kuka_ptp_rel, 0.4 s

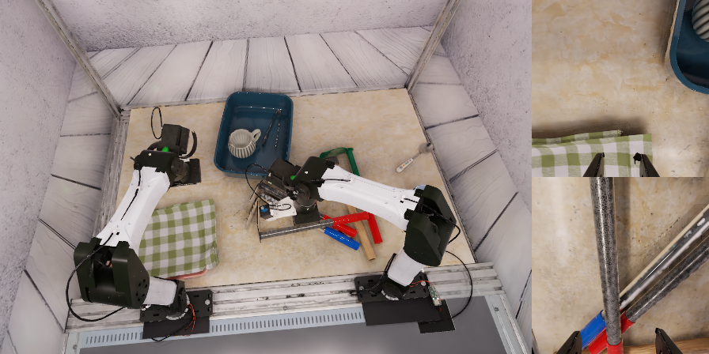R joints 52 98 79 -71 2 -43, 195 -65 123, 3 0 -100, 100 8 3, 53. L joints -13 84 70 -53 -6 -13, 334 251 161, 40 1 -92, 3 -100 0, 30. Camera -127 45 960, 48 -2 -88, -8 -100 -2

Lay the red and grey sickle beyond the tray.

R: PTP_REL {A1 -0.01, A2 -0.04, A3 0.06, A4 0.01, A5 0.00, A6 -0.06}
R: GRIP(51.7)
L: PTP_REL {A1 -0.01, A2 0.09, A3 -0.10, A4 0.29, A5 0.17, A6 -0.07}
L: GRIP(29.9)
